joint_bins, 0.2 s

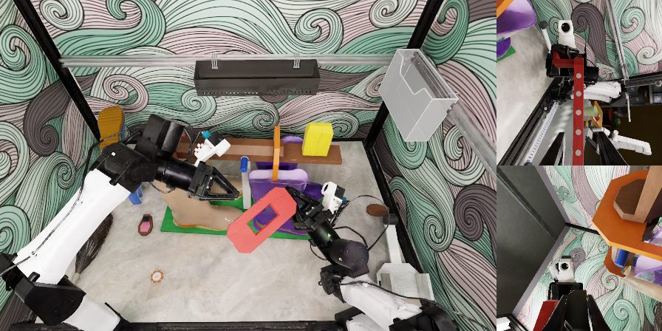R joints 19 61 12 81 -22 95, 255 -149 326, 62 60 50, 44 25 -86, 19. L joints -35 90 105 -62 60 -25, 212 -13 387, -19 -91 -37, -44 -26 86, 33. Camera -127 -56 888, 64 1 -77, 0 -100 -1

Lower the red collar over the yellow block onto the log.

117 117 129 113 123 133 0 127 128 127 128 128 128 92
